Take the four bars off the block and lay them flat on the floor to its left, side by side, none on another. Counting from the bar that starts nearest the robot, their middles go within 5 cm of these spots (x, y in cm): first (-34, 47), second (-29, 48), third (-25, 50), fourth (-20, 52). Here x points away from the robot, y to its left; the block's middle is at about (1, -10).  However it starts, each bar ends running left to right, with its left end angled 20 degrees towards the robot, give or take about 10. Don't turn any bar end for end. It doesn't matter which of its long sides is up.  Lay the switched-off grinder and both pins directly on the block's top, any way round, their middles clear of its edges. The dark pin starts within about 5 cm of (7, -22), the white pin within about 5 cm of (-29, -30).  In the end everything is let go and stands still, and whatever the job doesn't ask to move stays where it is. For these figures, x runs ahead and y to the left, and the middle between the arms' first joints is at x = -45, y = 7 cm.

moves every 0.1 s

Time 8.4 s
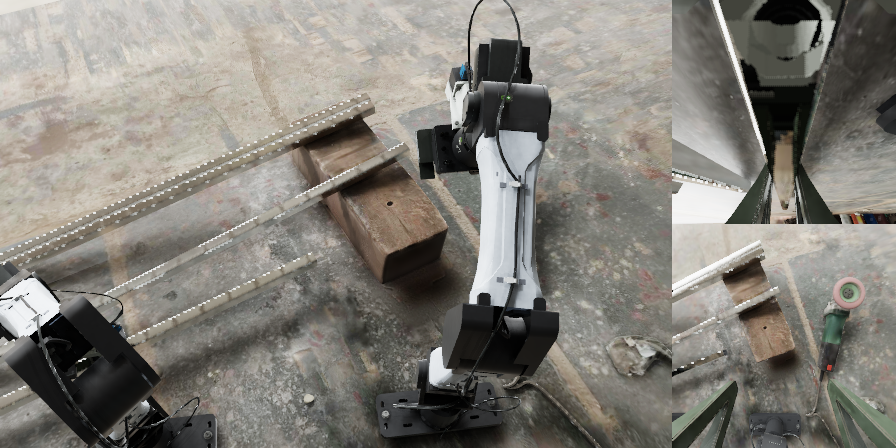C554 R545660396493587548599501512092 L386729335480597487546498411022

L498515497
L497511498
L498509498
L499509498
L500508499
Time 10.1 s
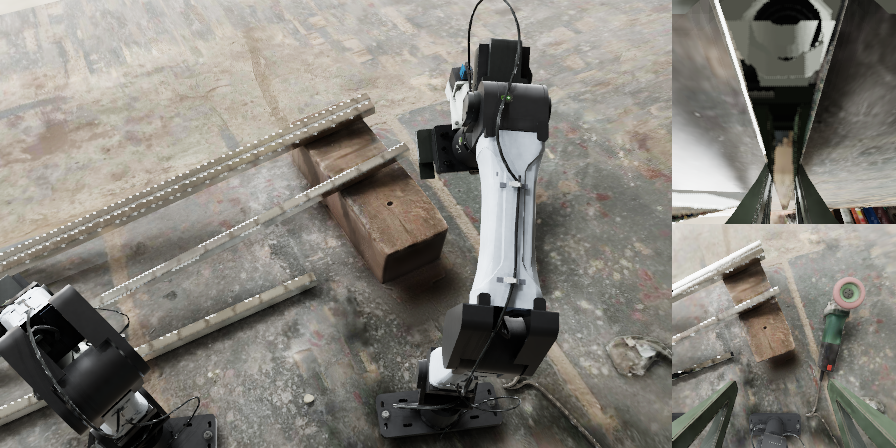C554 R545660396493587548599501512092 L385736333476596484546497411022

L503500502503500498490
L503500502
L502500503
L502500504502500499519
L503500504502500499519
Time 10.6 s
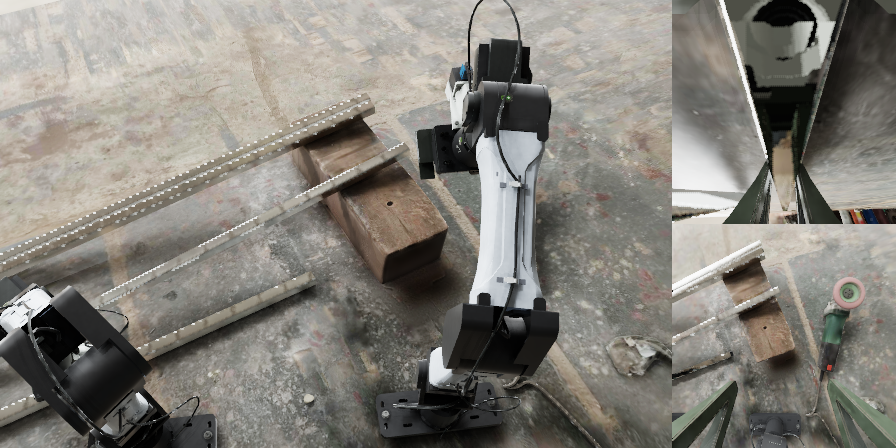C554 R545660396493587548599501512092 L385736334477596486546498411032

L502500504502501499516
hold
hold
L499499498
L498497498
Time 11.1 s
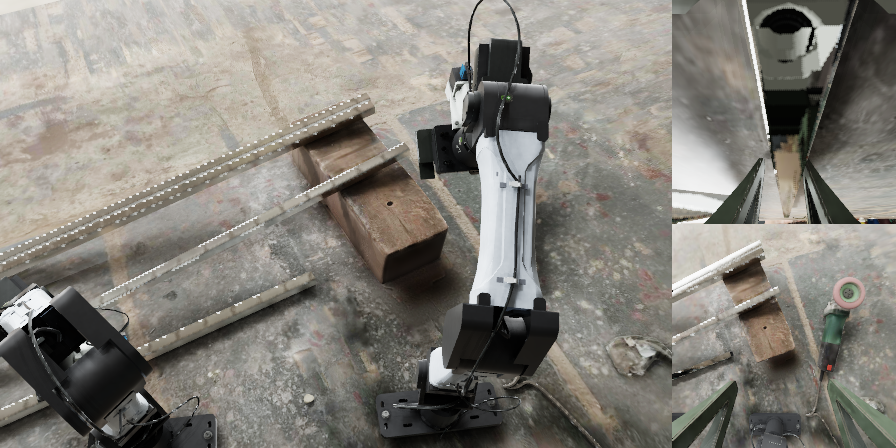C554 R545660396493587548599501512092 L386736335479597488546499411040

L497496498499500502500
L493484500501500507500
L489473502503500512500
L486452502504499514500
L484436502503499514500
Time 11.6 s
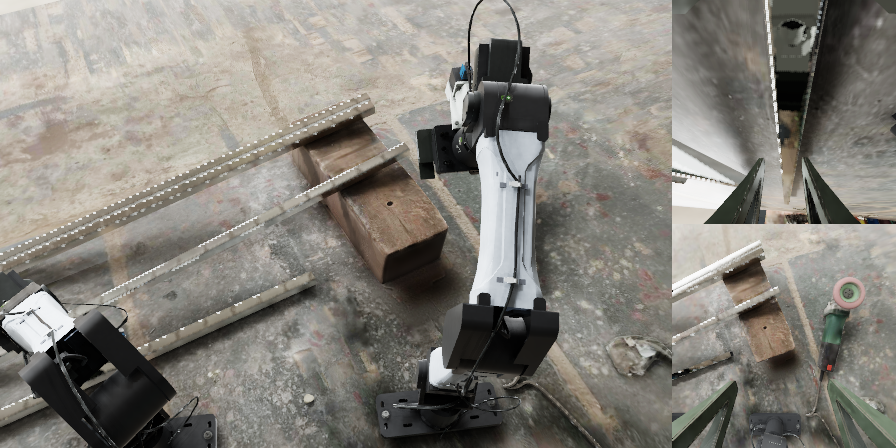C554 R545660396493587548599501512092 L385727335473596493546507411040

L497432519503499509500
L513437532503499503500
L532458547503497496500
L540475556504493493500
L548486560504491490500
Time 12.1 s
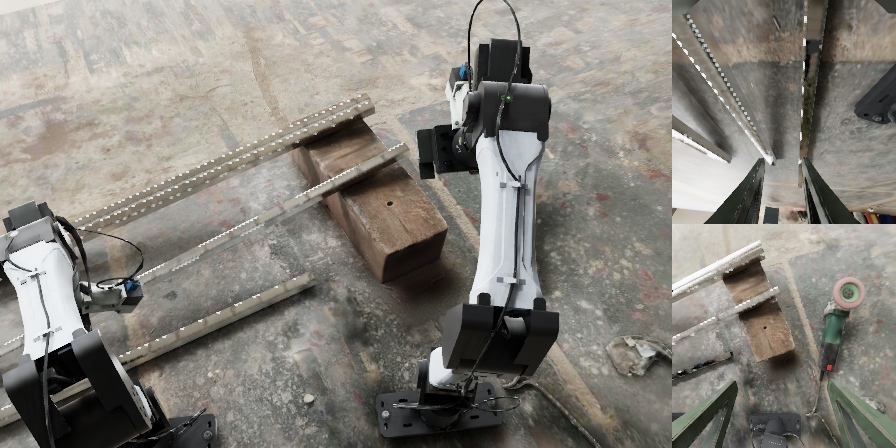C554 R545660396493587548599501512092 L397708350477597496539506408040

L552488561505490489500
L555488563505490488500
L557489563505490486500
L558491562504491485500
L559492561503492485500
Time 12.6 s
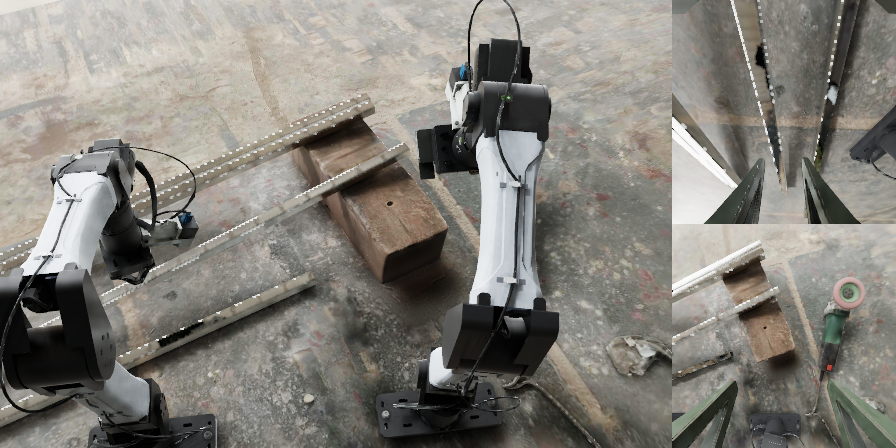C554 R545660396493587548599501512092 L420705376494600501543503410040

L552503551502494487500
L544514542502495489500
L526519525501496493500
L514518514500497496500
L506511506
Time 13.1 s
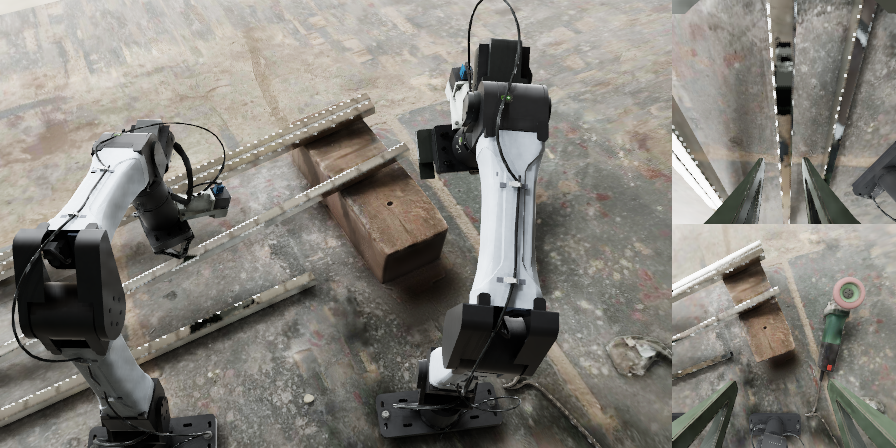C554 R545660396493587548599501512092 L433709389506600504547500412040

L504509501
L503508500
L502507500
L502507500
L502507500
L502507500
L502507501
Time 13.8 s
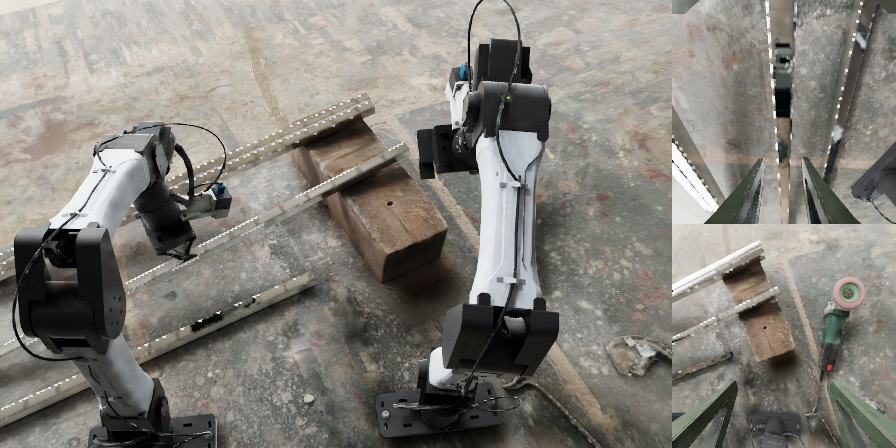C554 R545660396493587548599501512092 L433710389507600503547499412040

L501506500
L500503500
L499502500
hold
hold
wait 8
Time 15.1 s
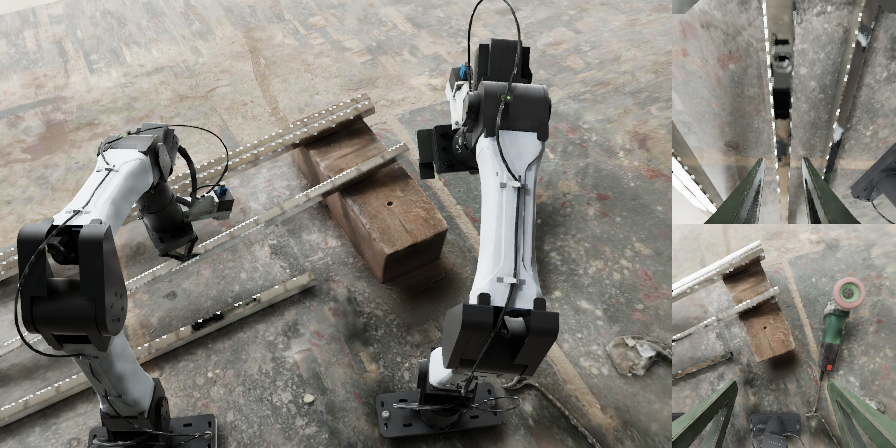C554 R545660396493587548599501512092 L433711389507600502547498412040

hold
hold
hold
L500505501500500500516
L500511501500499500516
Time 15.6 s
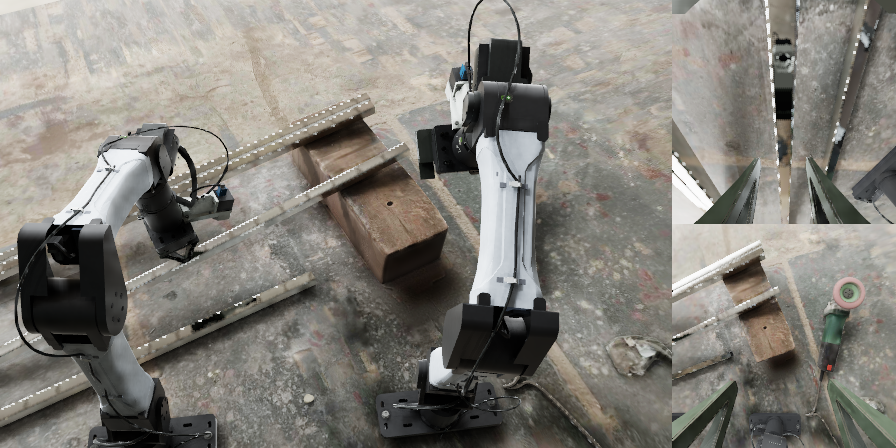C554 R545660396493587548599501512092 L433712389506600502547499412052

L500519499499499500508
L500524498
L500522498
L500519498
L500510499
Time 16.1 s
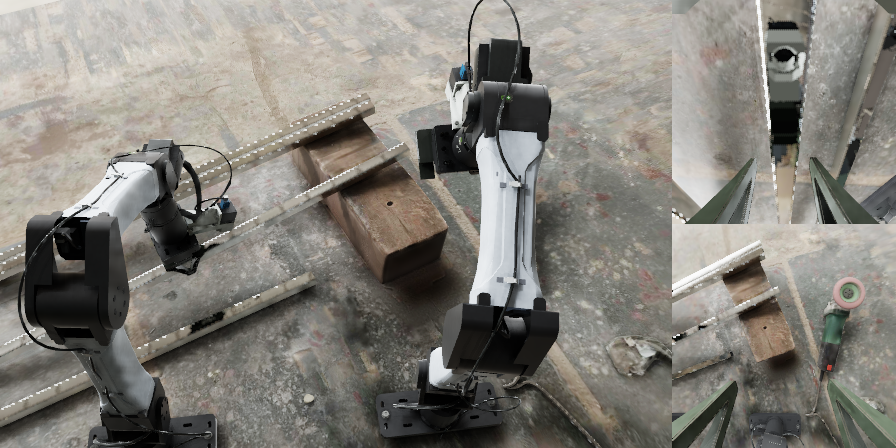C554 R545660396493587548599501512092 L433720389506600502548499412056

L500504499
hold
hold
hold
L500500500501500500460
L500500500501500500460
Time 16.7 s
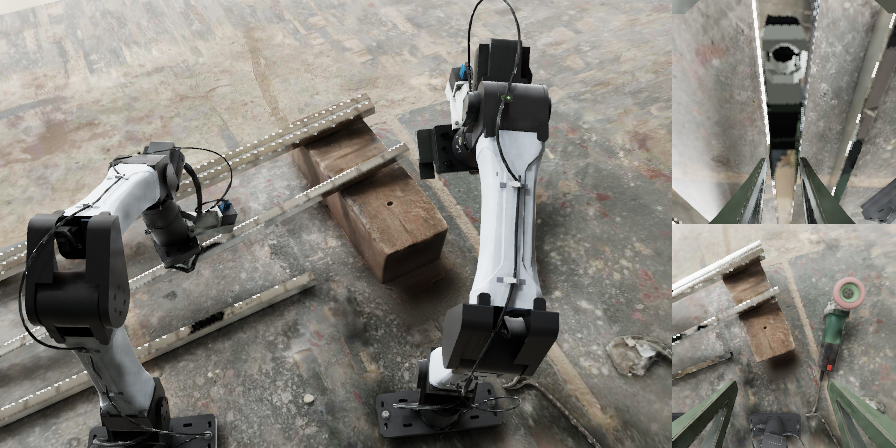C554 R545660396493587548599501512092 L433722389506600501548498412035

L500499499500500500465
L500498499500500500479
L500498499500500500479
L500498499500500500479
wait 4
L500492501
L500485501
L498468500500500501490
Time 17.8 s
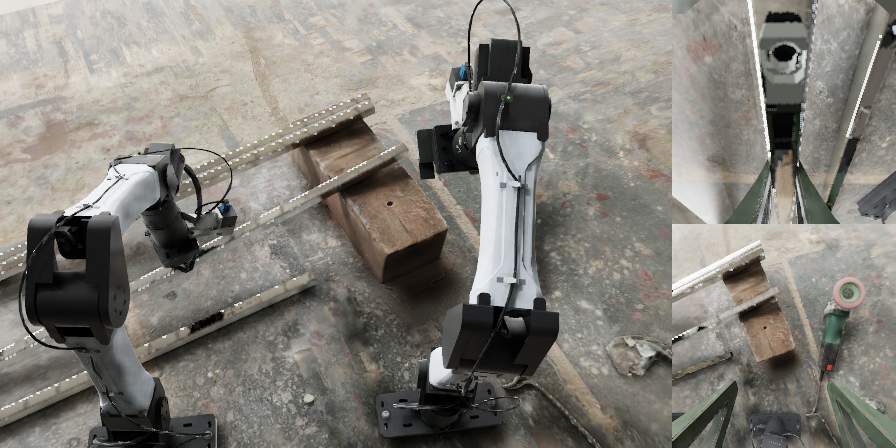C554 R545660396493587548599501512092 L433721387506600497548495413022

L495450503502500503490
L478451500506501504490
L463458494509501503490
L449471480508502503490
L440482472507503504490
